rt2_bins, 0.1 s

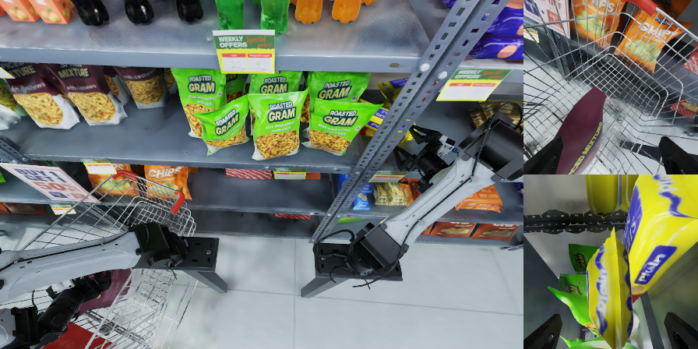R 361 -412 64, 89 45 -5, -6 -1 -100, 94. L -39 500 -95, 76 16 -63, 36 -91 20, 94. Camera -139 3 651, 51 2 -86, 5 -100 0

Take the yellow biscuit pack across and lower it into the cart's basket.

0 131 131 128 128 128 129 0 128 128 128 128 128 128 0
